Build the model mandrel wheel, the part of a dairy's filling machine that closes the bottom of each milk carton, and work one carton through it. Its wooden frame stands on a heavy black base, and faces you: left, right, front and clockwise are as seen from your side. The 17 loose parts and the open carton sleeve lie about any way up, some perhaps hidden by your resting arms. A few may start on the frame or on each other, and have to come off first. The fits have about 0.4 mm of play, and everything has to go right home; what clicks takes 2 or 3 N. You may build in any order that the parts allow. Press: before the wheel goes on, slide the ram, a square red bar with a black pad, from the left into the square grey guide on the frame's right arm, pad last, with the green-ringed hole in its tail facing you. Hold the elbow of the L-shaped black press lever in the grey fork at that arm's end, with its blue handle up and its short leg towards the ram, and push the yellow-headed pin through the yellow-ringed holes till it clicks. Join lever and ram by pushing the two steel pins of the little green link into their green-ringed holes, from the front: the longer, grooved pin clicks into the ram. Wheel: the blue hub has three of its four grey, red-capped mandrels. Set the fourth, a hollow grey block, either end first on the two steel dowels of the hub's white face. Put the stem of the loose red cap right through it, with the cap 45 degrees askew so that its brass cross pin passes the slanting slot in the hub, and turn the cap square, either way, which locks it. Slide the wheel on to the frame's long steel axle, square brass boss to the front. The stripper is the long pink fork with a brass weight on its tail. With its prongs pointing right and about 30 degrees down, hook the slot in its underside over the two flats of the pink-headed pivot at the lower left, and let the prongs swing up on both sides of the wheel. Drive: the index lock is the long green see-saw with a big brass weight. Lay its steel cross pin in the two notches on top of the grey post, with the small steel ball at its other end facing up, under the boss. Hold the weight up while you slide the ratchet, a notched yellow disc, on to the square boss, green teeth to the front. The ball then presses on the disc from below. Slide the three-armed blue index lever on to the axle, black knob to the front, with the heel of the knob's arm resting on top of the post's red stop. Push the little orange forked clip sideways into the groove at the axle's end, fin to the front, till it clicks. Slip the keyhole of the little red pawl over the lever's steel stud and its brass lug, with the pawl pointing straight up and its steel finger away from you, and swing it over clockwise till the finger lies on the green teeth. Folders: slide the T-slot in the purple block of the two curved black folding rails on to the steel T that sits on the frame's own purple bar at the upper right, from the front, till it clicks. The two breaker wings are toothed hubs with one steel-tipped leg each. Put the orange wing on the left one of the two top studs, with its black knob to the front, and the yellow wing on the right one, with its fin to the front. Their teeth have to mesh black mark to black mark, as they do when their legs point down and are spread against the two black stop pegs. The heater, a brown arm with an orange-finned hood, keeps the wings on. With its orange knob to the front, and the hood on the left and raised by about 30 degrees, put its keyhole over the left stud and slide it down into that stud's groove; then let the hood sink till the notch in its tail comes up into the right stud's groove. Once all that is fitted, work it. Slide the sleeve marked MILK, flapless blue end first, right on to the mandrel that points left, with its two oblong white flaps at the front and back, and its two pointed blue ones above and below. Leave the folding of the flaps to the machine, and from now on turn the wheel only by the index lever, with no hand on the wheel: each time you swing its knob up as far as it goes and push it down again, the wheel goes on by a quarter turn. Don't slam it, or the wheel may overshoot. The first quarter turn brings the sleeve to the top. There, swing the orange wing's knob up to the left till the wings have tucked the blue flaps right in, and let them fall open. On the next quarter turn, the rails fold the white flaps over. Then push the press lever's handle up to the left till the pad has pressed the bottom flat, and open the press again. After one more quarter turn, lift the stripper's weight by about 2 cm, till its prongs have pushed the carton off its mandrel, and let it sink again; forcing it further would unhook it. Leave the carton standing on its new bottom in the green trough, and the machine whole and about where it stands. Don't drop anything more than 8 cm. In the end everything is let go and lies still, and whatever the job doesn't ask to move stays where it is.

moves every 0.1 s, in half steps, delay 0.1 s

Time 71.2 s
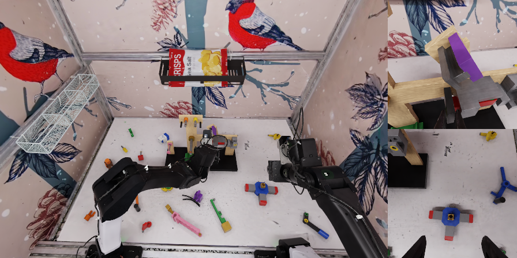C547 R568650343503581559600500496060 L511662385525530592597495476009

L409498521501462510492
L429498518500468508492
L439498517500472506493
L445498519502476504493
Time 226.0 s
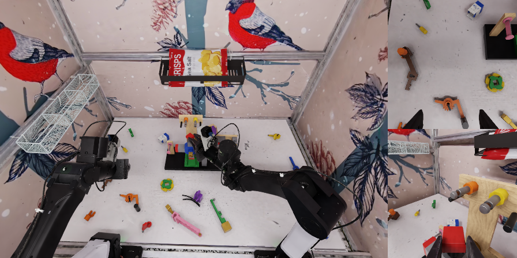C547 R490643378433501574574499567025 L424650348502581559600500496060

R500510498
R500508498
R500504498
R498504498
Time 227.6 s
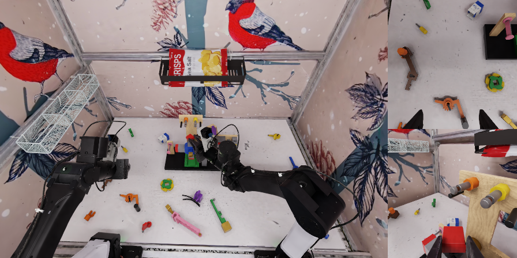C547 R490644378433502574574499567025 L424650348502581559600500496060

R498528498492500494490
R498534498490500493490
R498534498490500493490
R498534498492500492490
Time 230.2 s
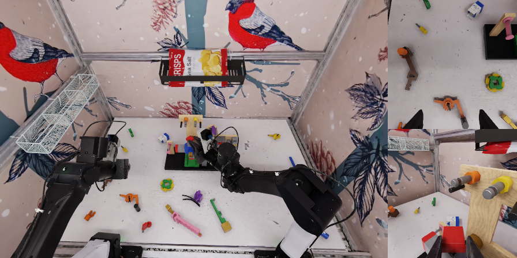C547 R490646378433502574574499567025 L424650348502581559600500496060

R498546498487498489490
R498546498487498491490
R502522504494510496490
R507500510500520500490
R511500509498536502490
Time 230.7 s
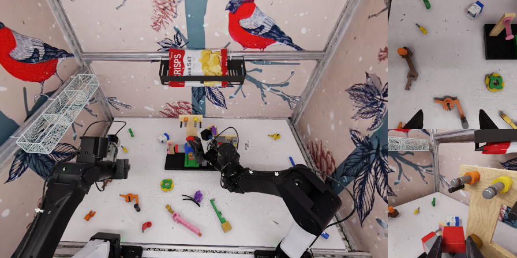C547 R490646378434502575575499566025 L424650348502581559600500496060

R513502509498546502490
R513502509498554502490
R515502509498558502490
R515502509496562502490
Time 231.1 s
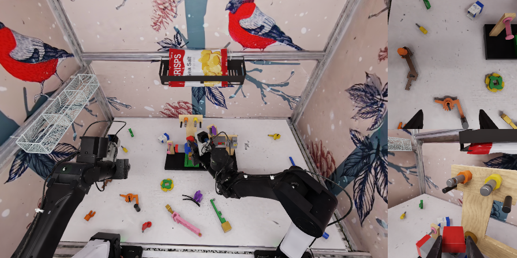C547 R490646378451501587587499549025 L424650348502581559600500496060

R516504507496562502490
R516504507496562500490
R516504505496562500490
R512504503496558500490
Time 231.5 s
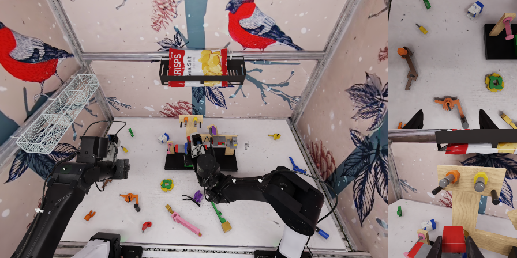C547 R489646378477501597597500523025 L424650348502581559600500496060

R510504501496554500490
R506502500496540500490
R500502500498528500490
R500502500498518500490
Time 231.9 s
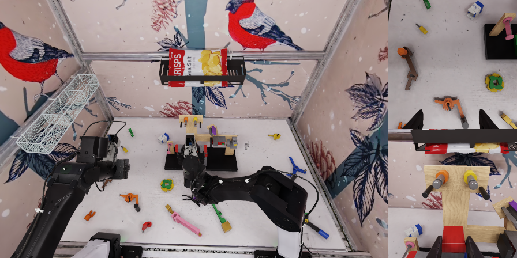C547 R489646378500501600600501500025 L424650348502581559600500496060

R500502500498510500490
hold
hold
hold
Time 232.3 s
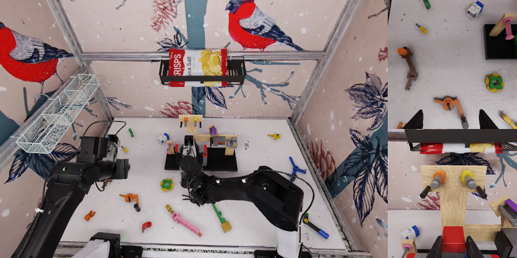C547 R489646378504501600600501496025 L424650348502581559600500496060

R498502500498502498514
R498502500498502498505
R498500500500502500521
R500482502504502508515
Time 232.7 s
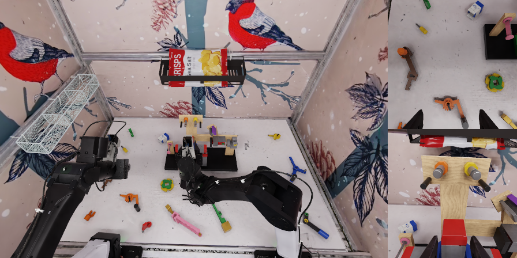C547 R489650378505504600600496496036 L424650348502581559600500496060

R502468502509502512511
R502464502509500514500
R500462502509500514500
R500462502509500514500
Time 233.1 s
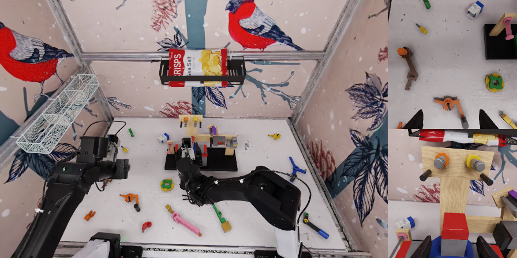C547 R489652378505505600600494495048 L424650348502581559600500496060

R500462502509500516500
R500460502511500515500
R500460502511500515500
R500460502511500515500
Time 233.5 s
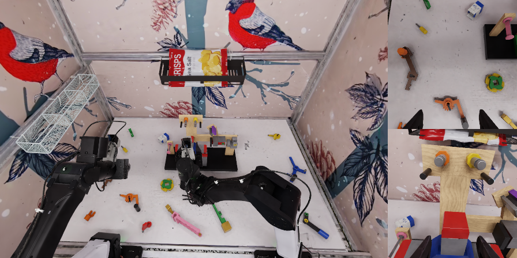C547 R489652378505506600600493495048 L424650348502581559600500496060

R500460502511500515500
R500460502511500515500
R500460502511500515500
R500462502509500516500
R500466502509500514500
R500470502507500510500
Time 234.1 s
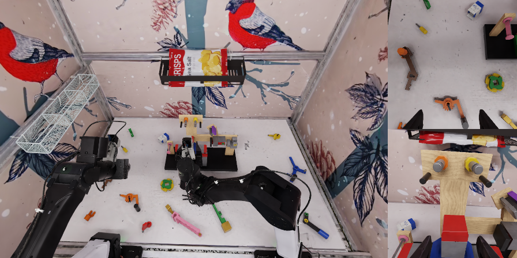C547 R489651378505504600600496495048 L424650348502581559600500496060

R500472502507500510500
R500474502504500508500
R500474502504500508500
R500476502504500508500
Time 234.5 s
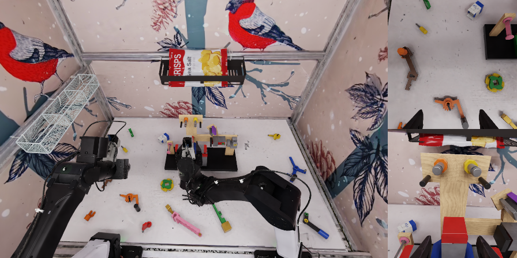C547 R489650378505503600600497495048 L424650348502581559600500496060

R500476502504500506500
R500476502504500506500
R500476502504500508500
R500476502504500508500
R500476502504500506500
R500476502504500506500
R500476502504500506500
R500476502504500508500
R500476502504500508500
R500476502504500506500
R500478502504500506500
R500478502504500506500
R500480500504500506500
R500480502504500506500
R500480502504500506500
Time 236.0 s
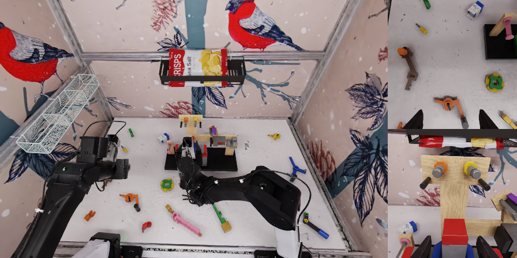C547 R489649378505503600600498495048 L424650348502581559600500496060

R500482502
R500482502
R500482502
R500484502
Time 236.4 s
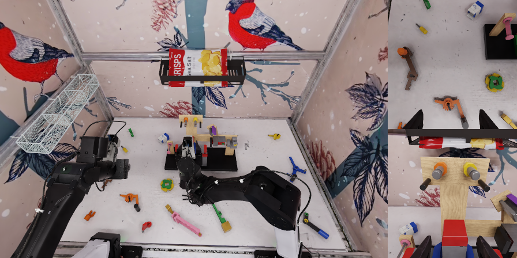C547 R489649378505503600600499495048 L424650348502581559600500496060

R500486496 L512508505491492488507
R499490490 L526518509483484477507
R501488472 L549536521466466460514
R502484456502498504500 L570556530449454449511
R511484451498492502505 L584572530435442445517
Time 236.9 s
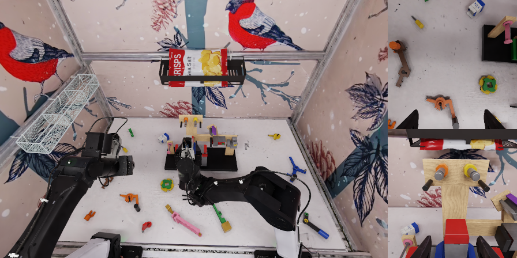C547 R488649376505502600600499495048 L428652351505585552599490506073

R524476457496488502505 L589580523427434448511
R553464479494486506500 L591582511424426456509
R568464496490484507500 L592582503422420462500
R576478500486480507500 L588588495423420474500
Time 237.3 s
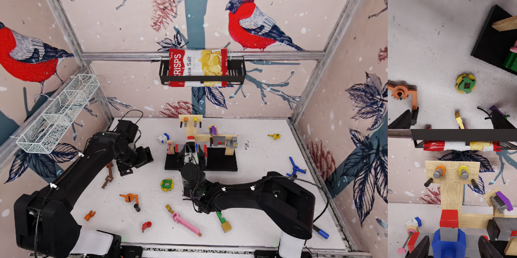C547 R492646370500504600600500500052 L442666358515596522589477540088

R582490504482480505500 L585592487421422484500
R576506492478478505500 L571590480433436491500
R569516482476476505500 L559588477446448497500
R565532473472476507505 L534568468462466502500
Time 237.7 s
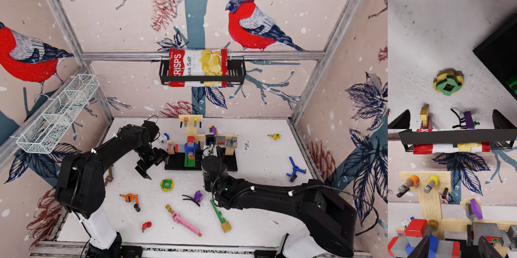C547 R506641370494510599600504506052 L455681361520598495568489572089

R566544464468476508505 L522550471474480503500
R572558456464478506505 L509530474482488503500
R579570448458480506500 L503522474486494503500
R588570455456486496500 L497520472486496503500
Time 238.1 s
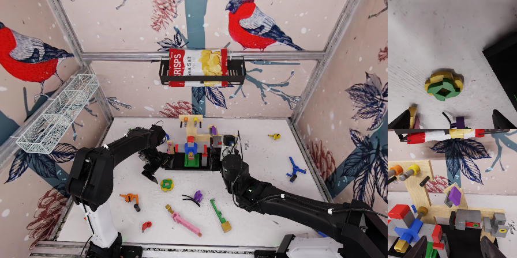C547 R519644365485521597599510513058 L459687360521597490561495579089

R592568465453492488500 L496520470484498503500
R589558477453498482500 L496518470484498503500
R585550481453500478500 L496516470484498503500
R583532476453502478500 L494516470484498505500
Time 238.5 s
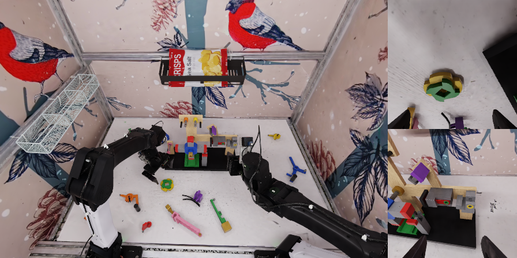C547 R535651362488540591599508510059 L459687360522597490560495580089

R586518465453502480500 L495516472486498505500
R595516441447502483500 L495516472486498505500
R602520423441502485500 L495516472486500505500
R601514401439504491500 L494516470484500505500
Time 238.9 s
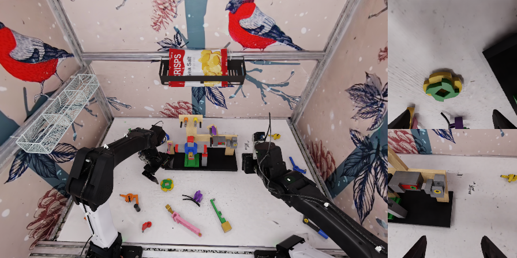C547 R551652360498559580600502502059 L459687360522597490560495580089

R594508387442504495500 L494516470484500505500
R569502398454502500500 L494516470484500505500
R548498417466502502500 L494516470484500505500
R519504443478496503500 L494516470484500505500
